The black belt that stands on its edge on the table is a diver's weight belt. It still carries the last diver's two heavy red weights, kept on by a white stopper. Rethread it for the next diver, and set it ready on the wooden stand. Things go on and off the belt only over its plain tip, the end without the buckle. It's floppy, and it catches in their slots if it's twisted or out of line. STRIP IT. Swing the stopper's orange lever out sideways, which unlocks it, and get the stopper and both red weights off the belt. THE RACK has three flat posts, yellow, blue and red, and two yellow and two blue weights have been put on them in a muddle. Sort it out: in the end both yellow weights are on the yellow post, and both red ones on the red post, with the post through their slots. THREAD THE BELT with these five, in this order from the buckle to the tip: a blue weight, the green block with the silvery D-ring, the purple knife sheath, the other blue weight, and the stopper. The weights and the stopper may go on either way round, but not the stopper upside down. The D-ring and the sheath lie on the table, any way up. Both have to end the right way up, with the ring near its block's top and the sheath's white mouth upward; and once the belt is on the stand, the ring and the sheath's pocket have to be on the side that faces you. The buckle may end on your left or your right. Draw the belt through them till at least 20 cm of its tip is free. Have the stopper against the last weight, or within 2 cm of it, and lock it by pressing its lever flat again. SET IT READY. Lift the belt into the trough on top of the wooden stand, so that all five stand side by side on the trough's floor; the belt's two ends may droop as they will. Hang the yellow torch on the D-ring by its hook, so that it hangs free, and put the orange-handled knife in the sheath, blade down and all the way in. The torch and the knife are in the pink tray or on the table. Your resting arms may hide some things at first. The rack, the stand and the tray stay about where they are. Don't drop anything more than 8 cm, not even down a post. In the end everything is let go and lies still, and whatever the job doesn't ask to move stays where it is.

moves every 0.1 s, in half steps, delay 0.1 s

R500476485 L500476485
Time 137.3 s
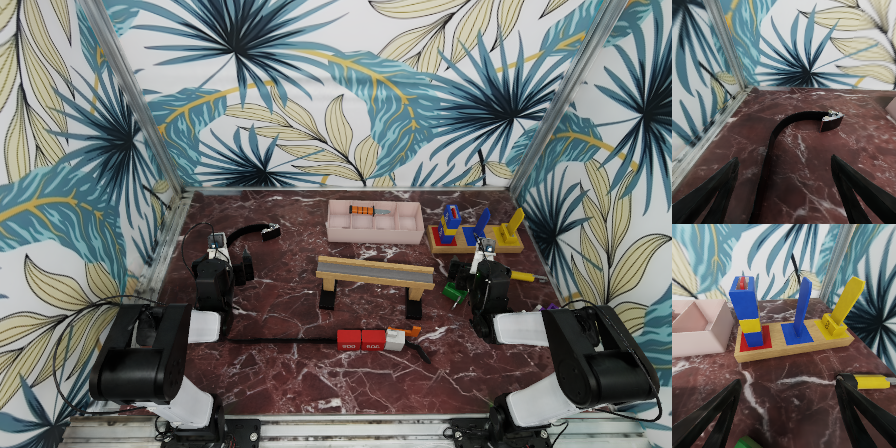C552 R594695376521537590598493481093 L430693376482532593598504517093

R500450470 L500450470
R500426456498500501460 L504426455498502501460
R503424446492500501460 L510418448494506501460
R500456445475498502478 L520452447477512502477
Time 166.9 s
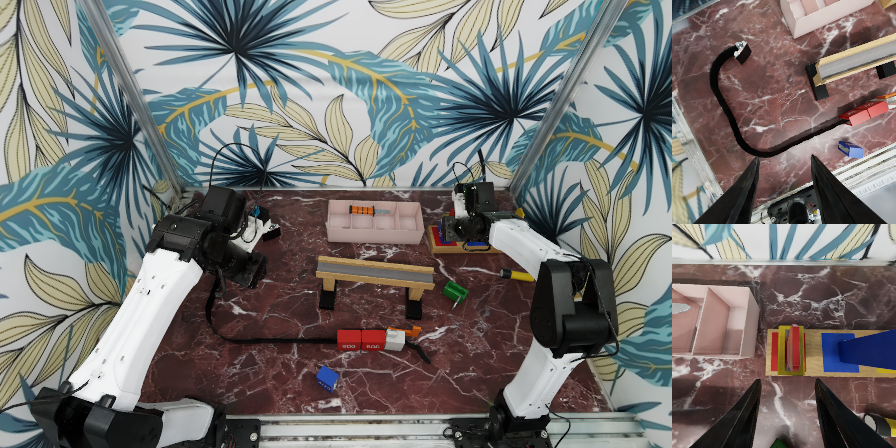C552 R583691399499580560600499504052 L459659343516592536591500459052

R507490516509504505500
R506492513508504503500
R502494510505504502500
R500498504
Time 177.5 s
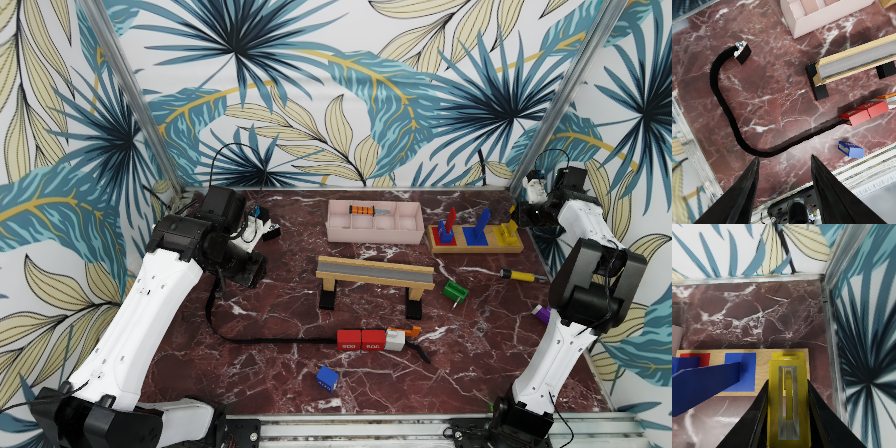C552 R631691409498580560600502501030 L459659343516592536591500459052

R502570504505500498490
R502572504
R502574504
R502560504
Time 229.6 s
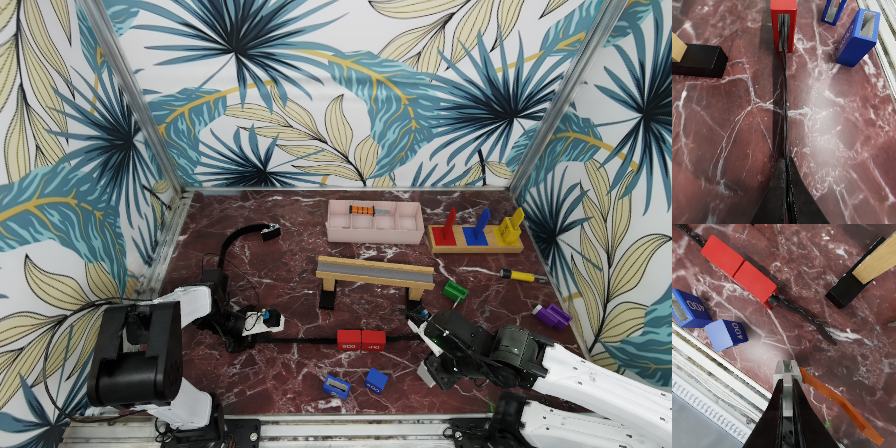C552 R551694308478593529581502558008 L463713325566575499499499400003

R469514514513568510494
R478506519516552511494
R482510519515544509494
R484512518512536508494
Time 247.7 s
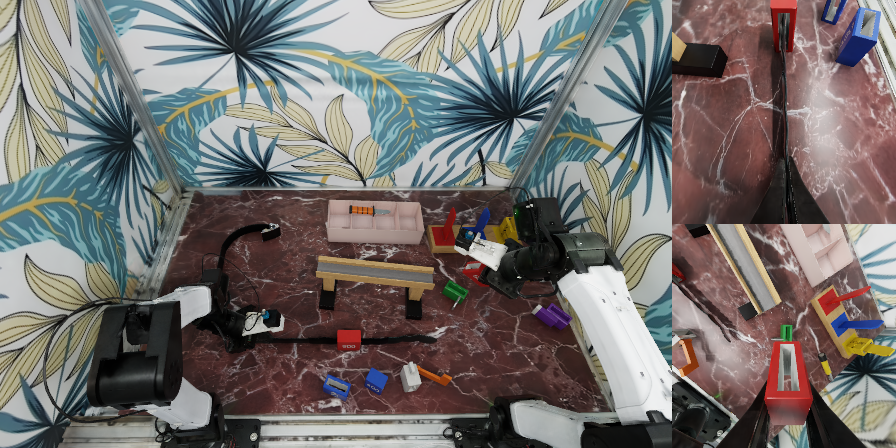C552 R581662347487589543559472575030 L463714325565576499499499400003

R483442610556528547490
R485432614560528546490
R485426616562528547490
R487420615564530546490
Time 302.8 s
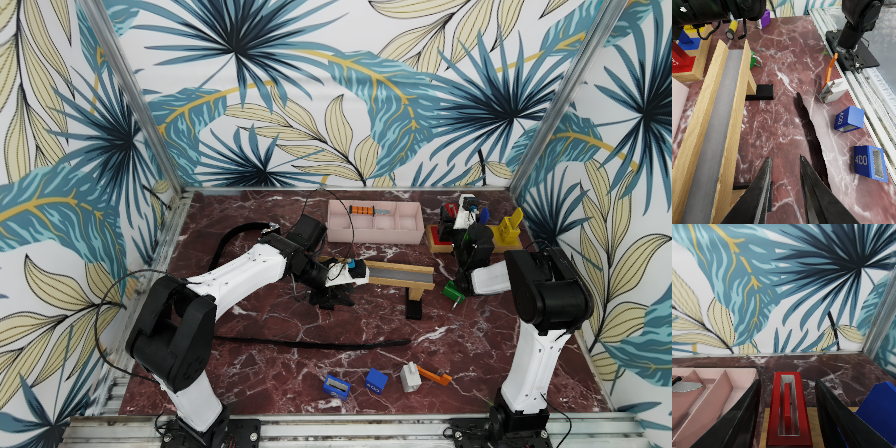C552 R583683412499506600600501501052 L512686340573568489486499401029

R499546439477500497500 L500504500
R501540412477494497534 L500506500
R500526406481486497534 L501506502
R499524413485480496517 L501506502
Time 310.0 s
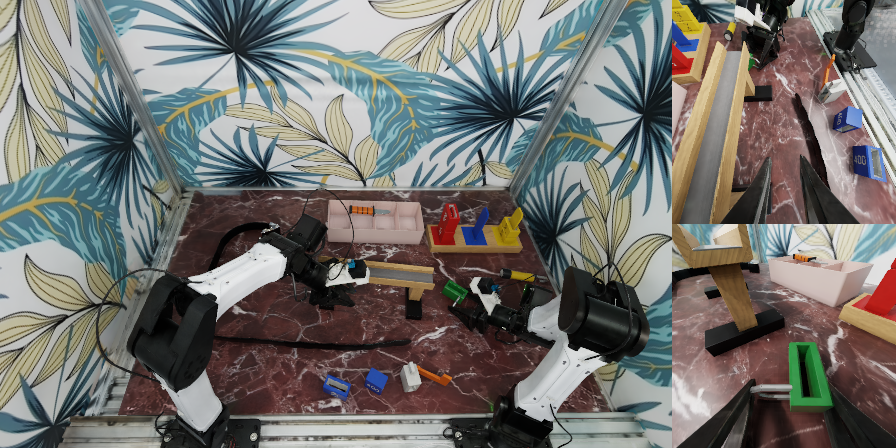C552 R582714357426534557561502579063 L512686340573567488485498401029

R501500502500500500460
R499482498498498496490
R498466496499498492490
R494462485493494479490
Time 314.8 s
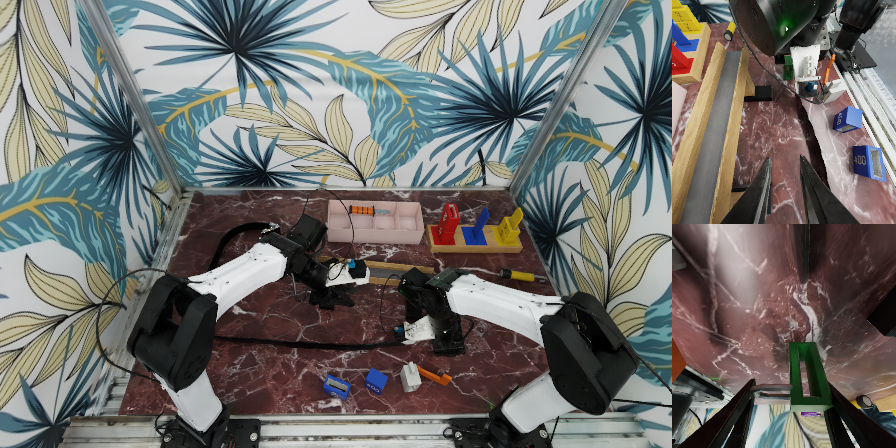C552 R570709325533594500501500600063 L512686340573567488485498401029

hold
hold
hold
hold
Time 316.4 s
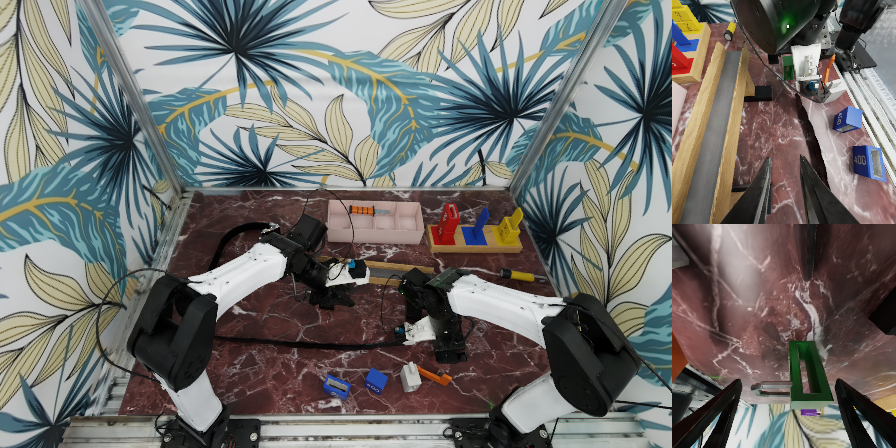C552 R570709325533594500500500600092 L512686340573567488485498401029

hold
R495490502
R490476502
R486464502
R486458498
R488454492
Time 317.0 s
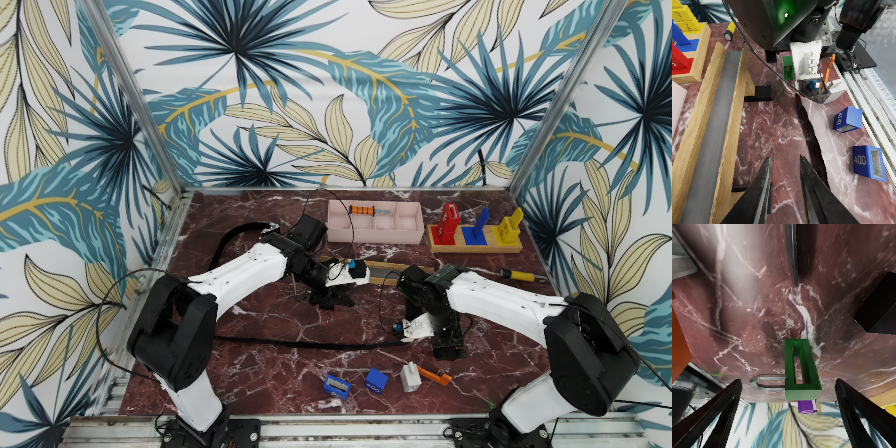C552 R568705327533595502499499600092 L512686340573567488485498401029

R491452489
R488446488
R486440489
R520458491498514501500
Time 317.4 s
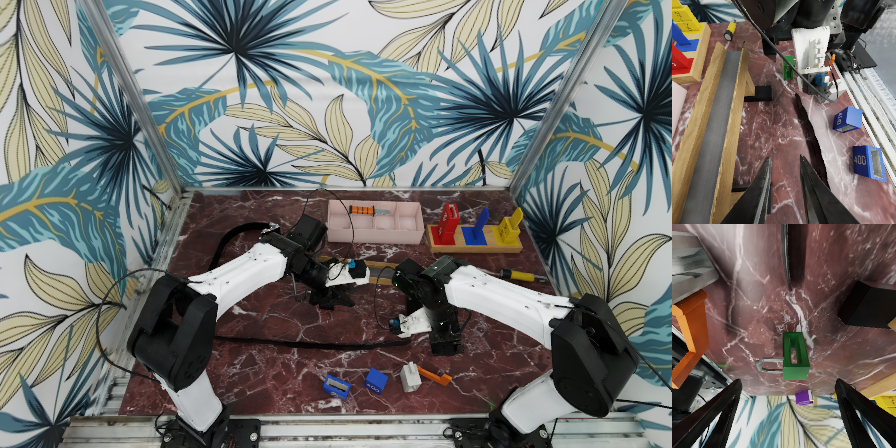C552 R565698327533594502498499600092 L512686340573567488485498401029

R559478494498526501500
R560492491497524499500
R568500490497524499500
R571504493496522500500
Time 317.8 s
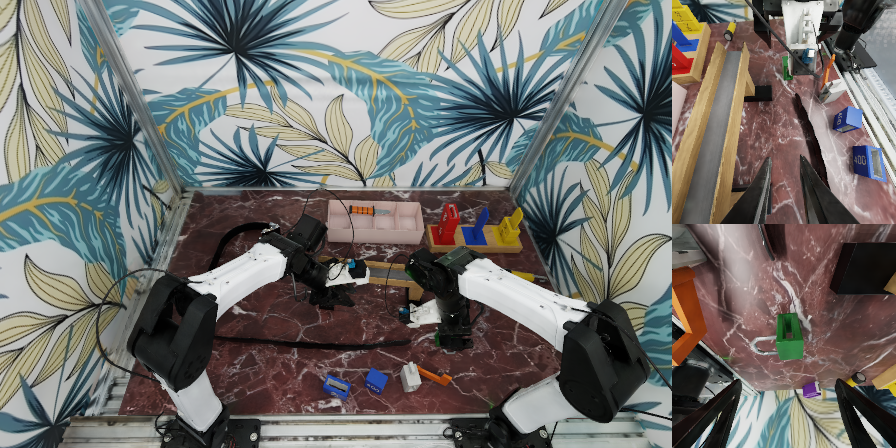C552 R572696328533594498510498599092 L512686340573567488485498401029

R586506497496528500500
R589506504498528501500
R584508507501526502500
R585508509503524501500
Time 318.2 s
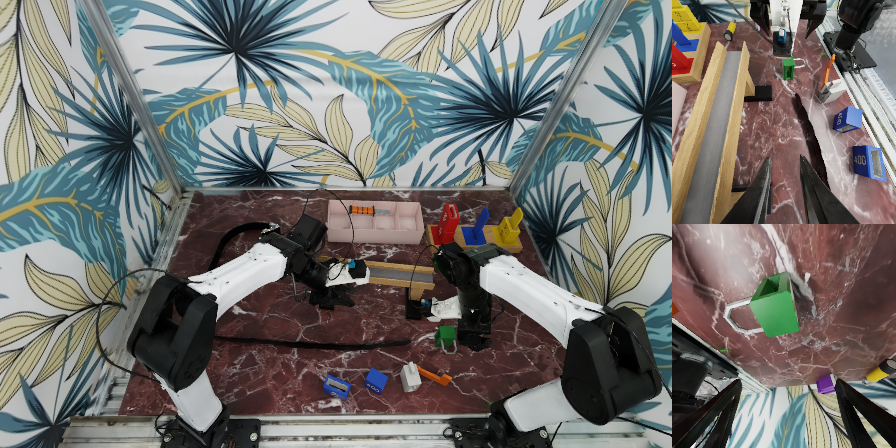C552 R587697328532594489530501596092 L512686340573567488485498401029

R585508510503524501500
R584508513503522501500
R584508513502522499500
R583510520500522500500
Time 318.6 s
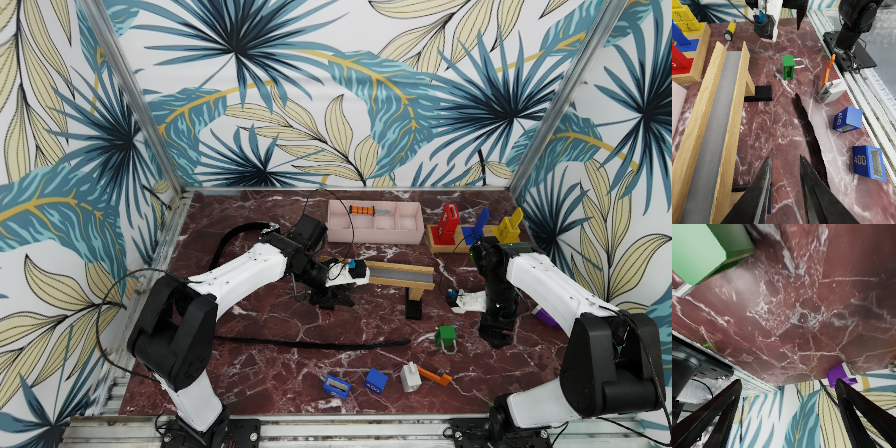C552 R600698329530594485544500590092 L512686340573567488485498401029

R583510529500520500500
R582506538502520499500
R581504545504518498500
R579504550504518498500
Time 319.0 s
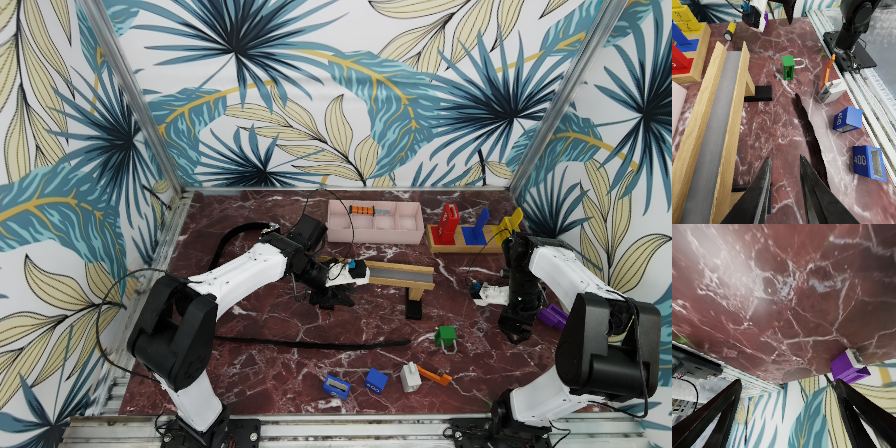C552 R615700333526594479559502581092 L512686340573567488485498401029

R579504550504518498500
R576504549502518499473
R572504545502516499473
R560504537502514499485
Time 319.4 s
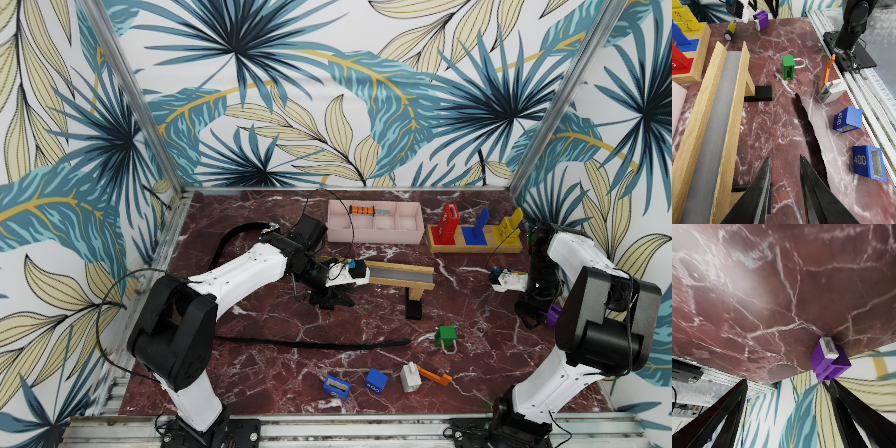C552 R628702341524594477568501573067 L512686340573567488485498401029

R549502527500510500500
R531500517498506501500
R527500512498506501500
R523500507496506502500
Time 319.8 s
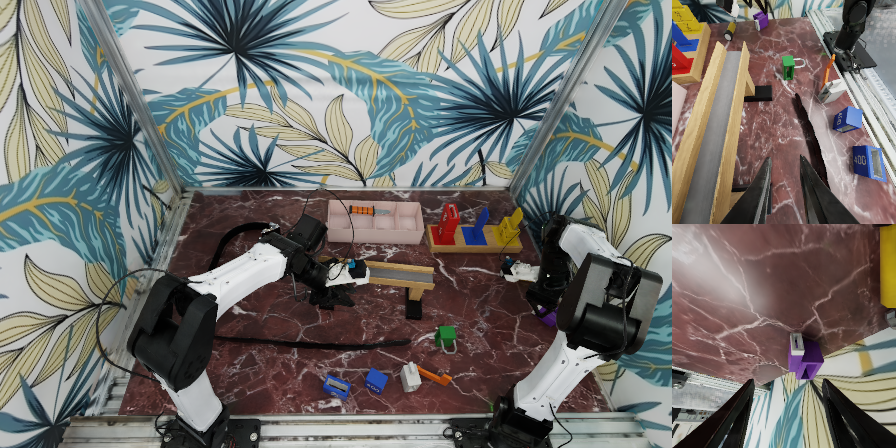C552 R634702346524594477571499570066 L512686340573567488485498401029

R522502506496506502500
R519502505496506502500
R517502504496506502500
R517500504496506502500
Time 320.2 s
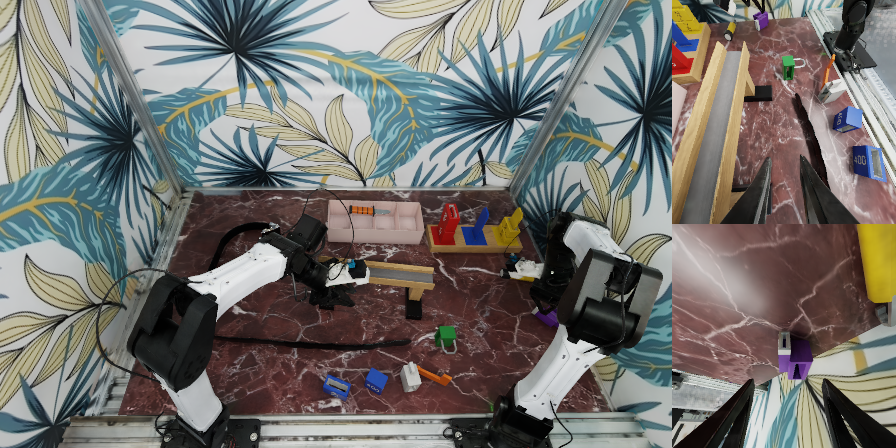C552 R638702348523594476573500568066 L512686340573567488485498401029

R517500504496506502500
R514500502496506502500
R508500499
R505500496
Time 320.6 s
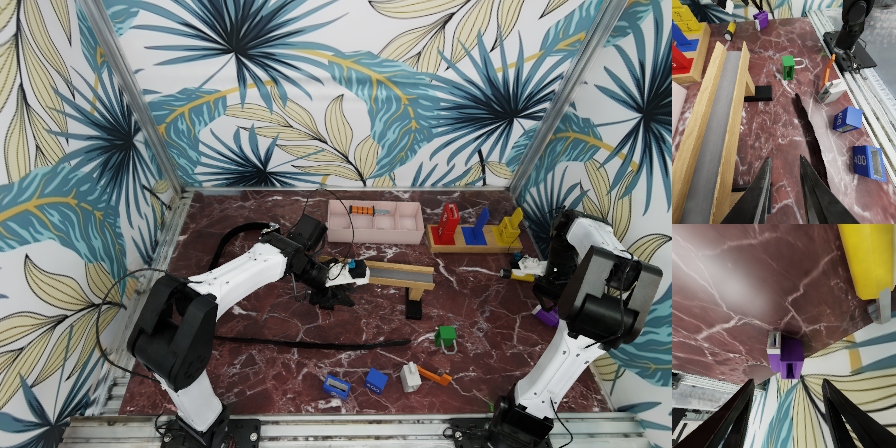C552 R640702349522594475574500567066 L512686340573567488485498401029

R501500493
R502500495
R502500495
R502500495
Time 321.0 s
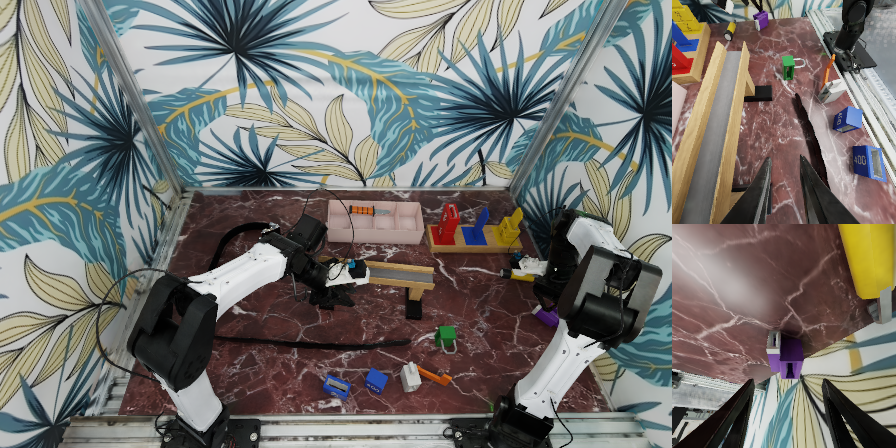C552 R640702349522594475575501567066 L512686340573567488485498401029

R503500497
hold
hold
hold
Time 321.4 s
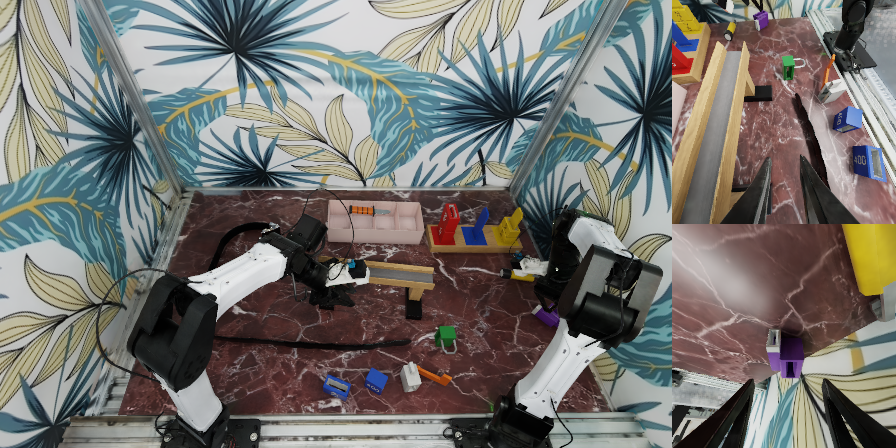C552 R640702349521594474575501566066 L512686340573567488485498401029

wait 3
R508524492501500497500
R513548485502500495500
R518566481
R521568484
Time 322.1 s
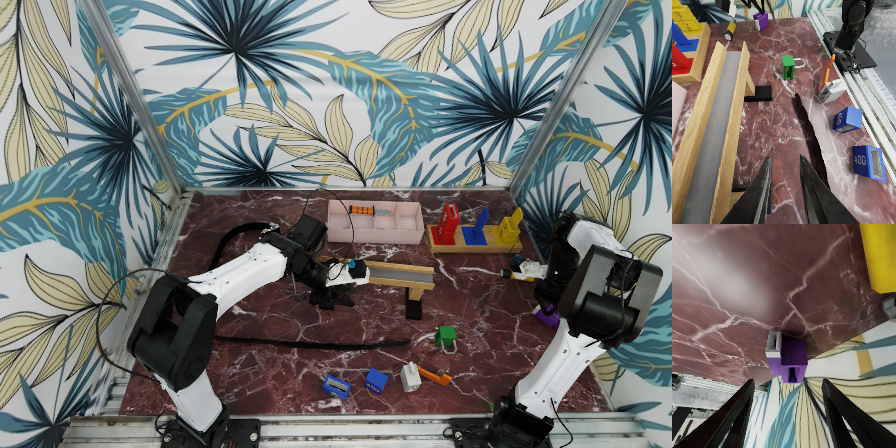C552 R641708345521594472576502564066 L512686340573567488485498401029

R520544500507496495500
R514526507505494496500
R508512508505494496500
R504508505501494497500
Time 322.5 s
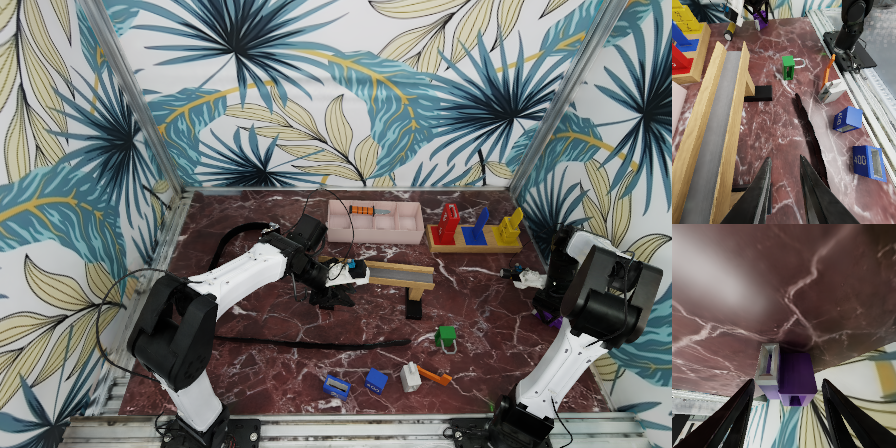C552 R643712345522594474577500564066 L512686340573567488485498401029

R500508500
R499508498
R499508498500496500460
R497504499500496500460
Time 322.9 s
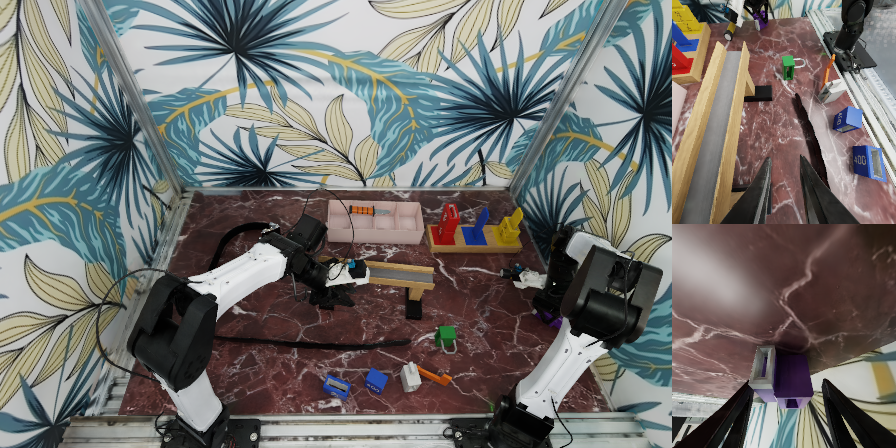C552 R643713345523594474576499565047 L512686340573567488485498401029

R498502501500498500460
R498502501500500500460
R498502501502500499460
R498502501502500499460
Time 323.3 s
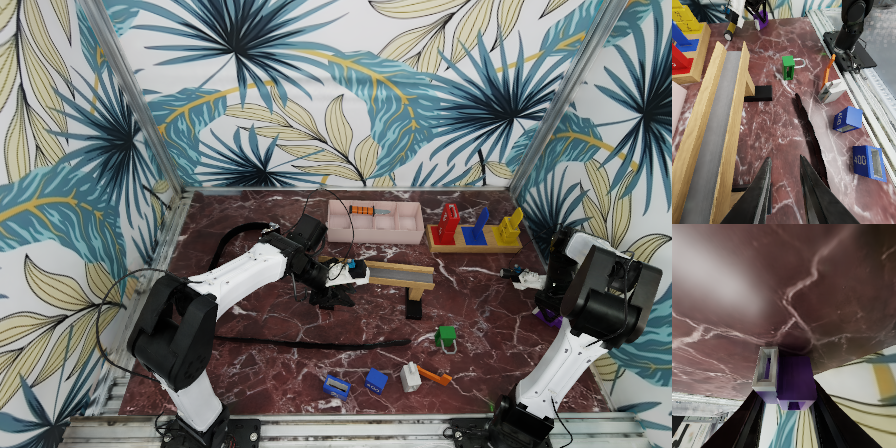C552 R643713345523594474575499566043 L512686340573567488485498401029

R491484504505498507490
R481466506510498513490
R462458512520496526490
R446452517529494535490
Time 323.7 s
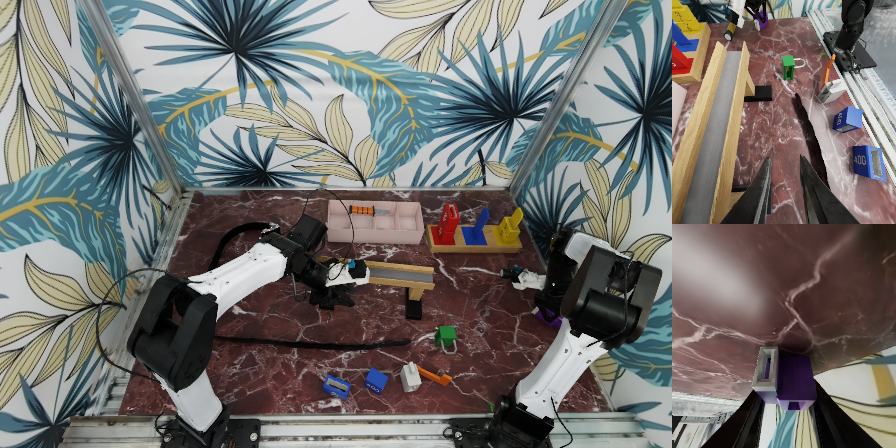C552 R642713346521595476574500567043 L512686340573567488485498401029

R436448519536492541490
R429452518537490545490
R425456518536488547490
R424458520537488549490
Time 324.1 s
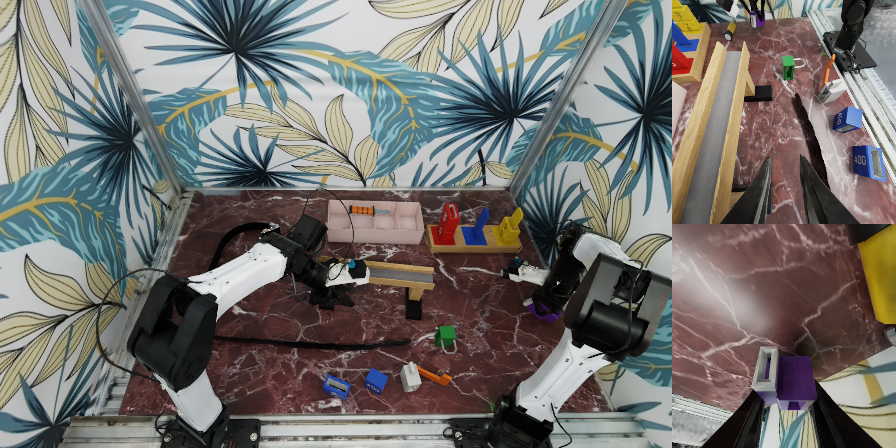C552 R633708348503600493571503570043 L512686340573567488485498401029

R423456523539488548490
R424454525540488550490
R423456528541488549490
R423458529542488551490
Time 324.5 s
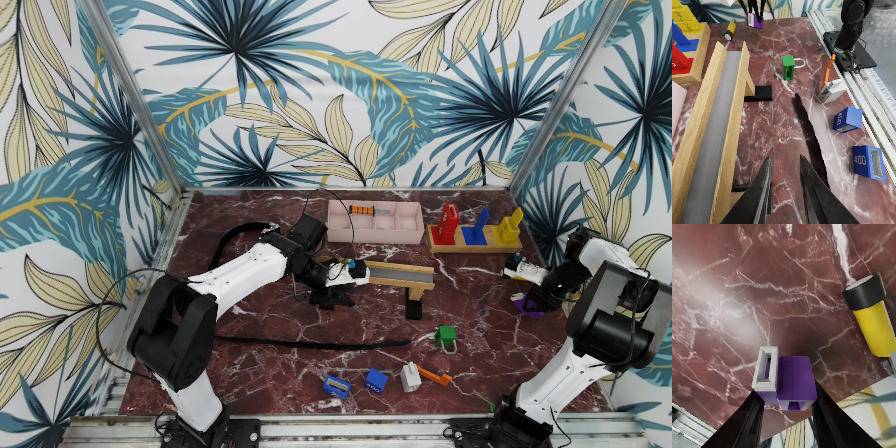C552 R625706350484599506567507574043 L512686340573567488485498401029

R423466529544488551490
R425468533546490550490
R427470537548490549490
R428468540550490548490
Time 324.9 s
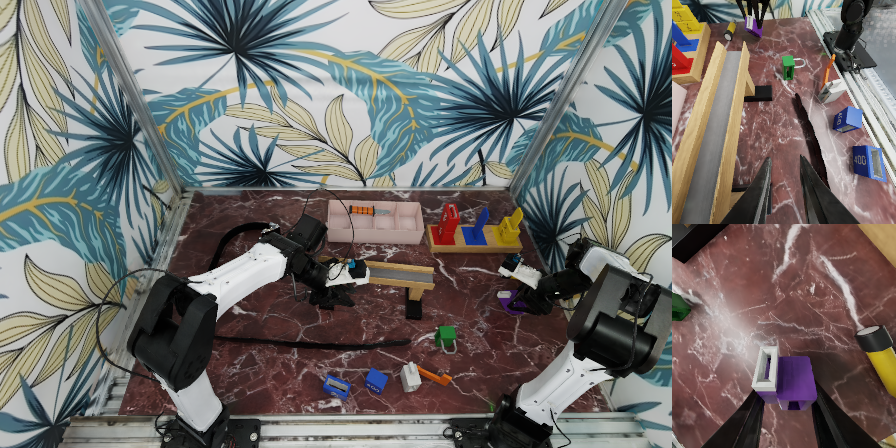C552 R613706352458589519560511579043 L512686340573567488485498401029

R430466544550490548490
R432466543550492550490
R433468542548492549490
R438472538545492548490
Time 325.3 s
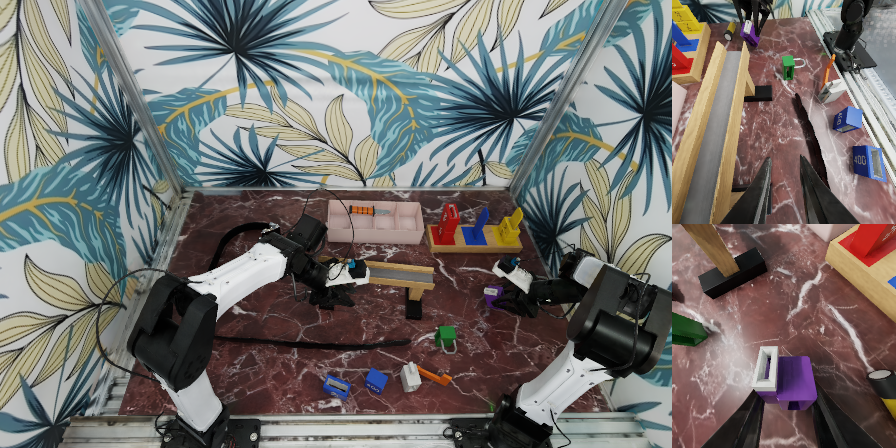C552 R603706355441574532554507584043 L512686340573567488485498401029

R449474533537494540490
R461478530532494534490
R466478528527494527490
R472482525523496523490
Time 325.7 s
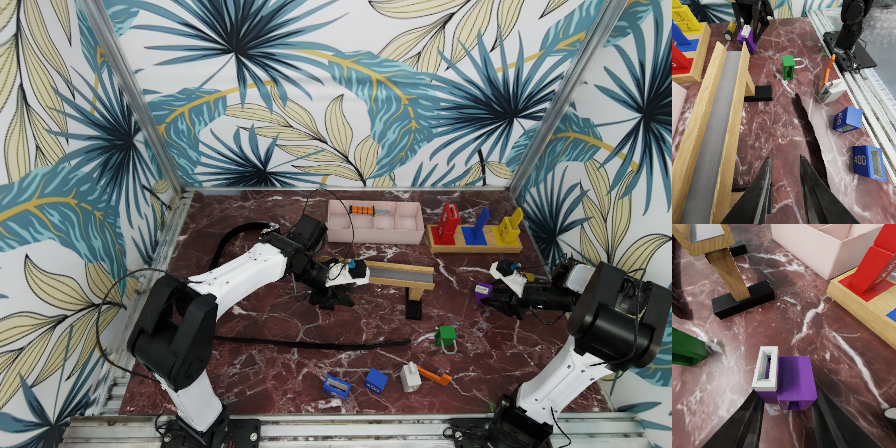C552 R599707357431561538551504586043 L512686340573567488485498401029

R478482519517498519490
R485484515514500516490
R489488514510500513490
R490494511509500511490
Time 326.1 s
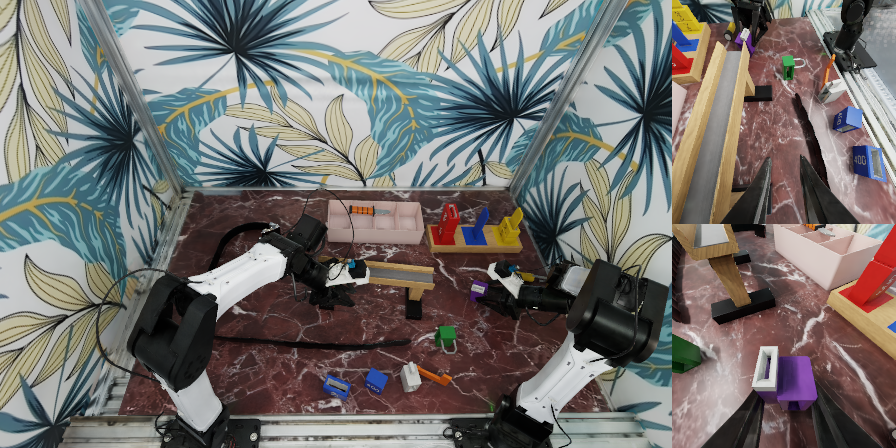C552 R597708358428557540550501587043 L512686340573567488485498401029

R491498510507500512490
R492498508507500510490
R494498507503500507490
R495496504
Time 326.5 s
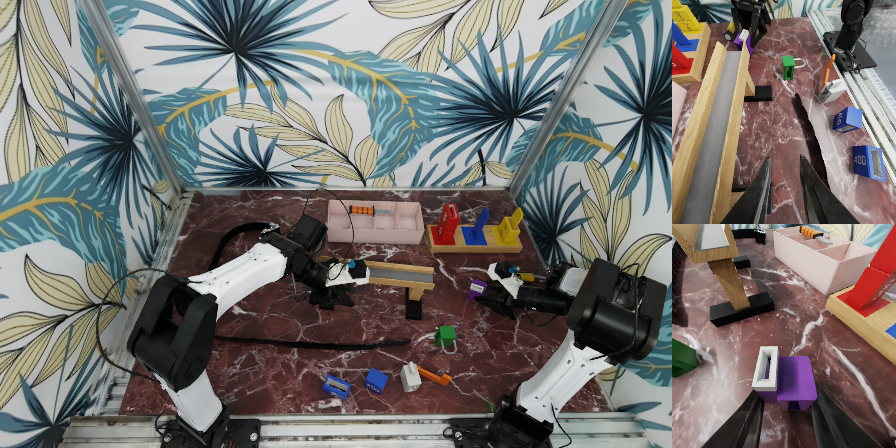C552 R596708359427553542550500587043 L512686340573567488485498401029

R495496504
R497496503
R497496503
R497498503
R497496503
R497496503
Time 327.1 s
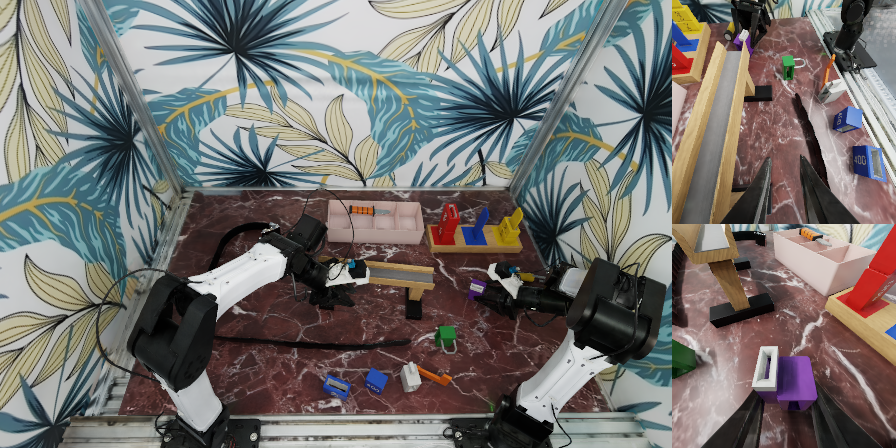C552 R596708360426552543550500587043 L512686340573567488485498401029

R499496503
R499496503
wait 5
R500498500501500502524
R500498500501500502524
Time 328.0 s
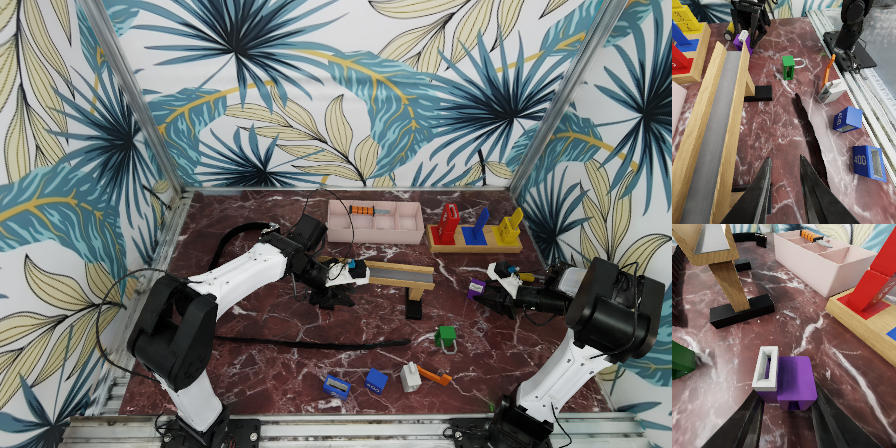C552 R595708360426552542549500587043 L512686340573567488485498401029

R500498500501500502521
hold
hold
hold
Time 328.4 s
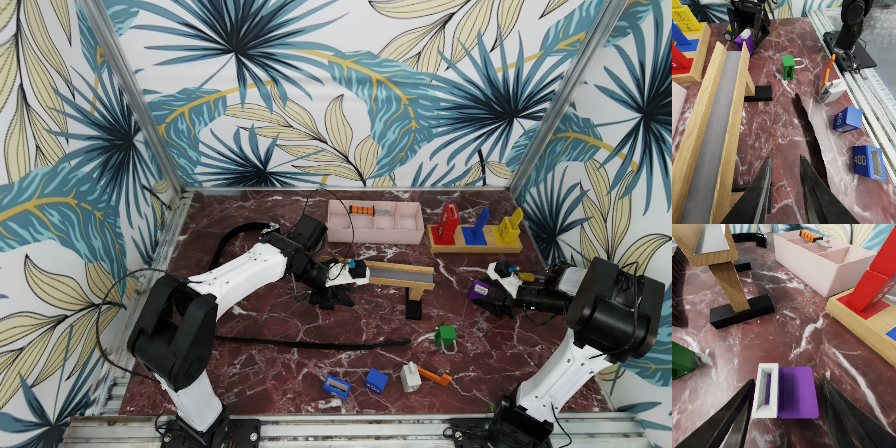C552 R595708360425552542549500587065 L512686340573567488485498401029

R517486488
R535476480
R540452461497500493500
R535436441491500484500
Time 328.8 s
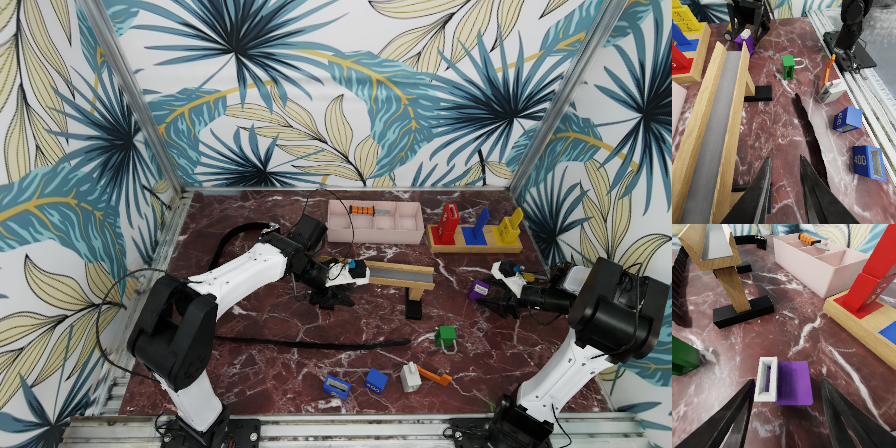C552 R600705359426551544551500586065 L512686340573567488485498401029

R508428429481498471500
R495420428475496458500
R491450456470496452500
R496488482463500451500
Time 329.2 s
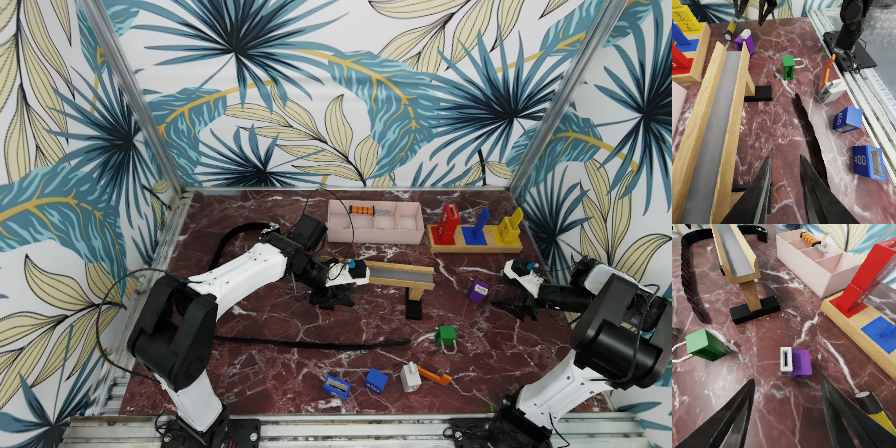C552 R600692351435564540549496587065 L512686340573567488485498401029

R503522503463504455500
R515532509467508460500
R524526514477510462500
R528520518483508466500
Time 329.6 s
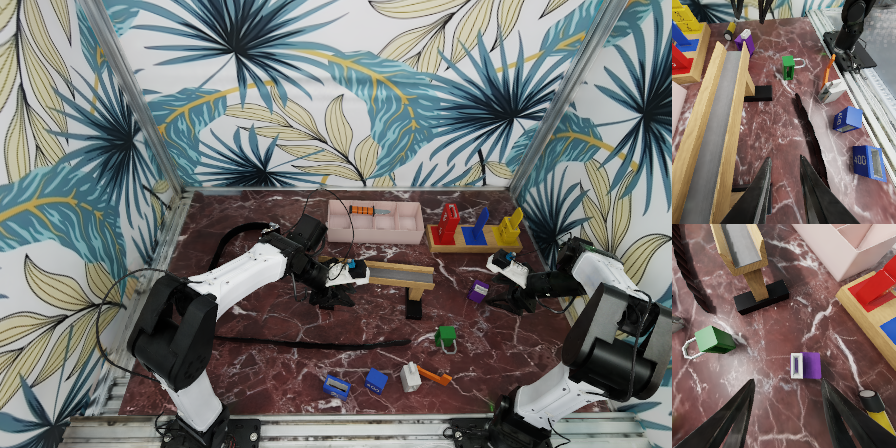C552 R597694352444578528547502588065 L512686340573567488485498401029

R527518517488508473500
R524518516490506476500
R522516514491506475500
R520514520491504475500
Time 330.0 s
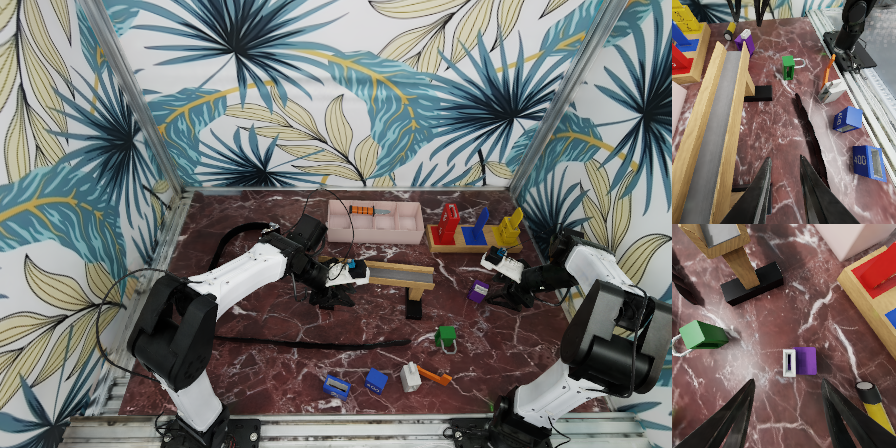C552 R599696354453586522549504587065 L512686340573567488485498401029

R520512520493504475500
R521510517496504480500
R520508511499504483500
R519504509501504487500
